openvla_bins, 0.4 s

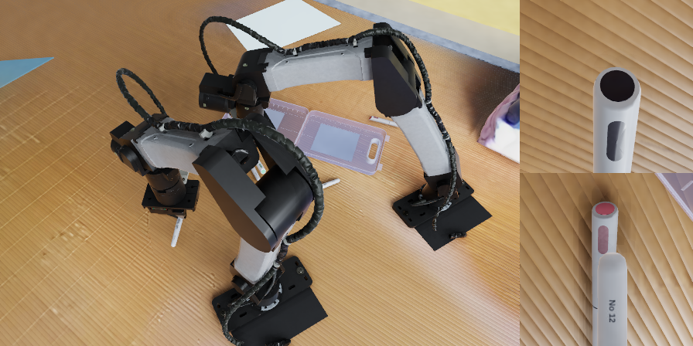R -24 -61 850, -3 47 88, 90 -37 23, 11. L -169 87 741, 2 56 83, 100 5 -5, 12. Camera 720, 0 -57 -82

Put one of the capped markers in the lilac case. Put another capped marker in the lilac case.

160 112 130 128 115 106 1 143 100 134 132 112 104 0
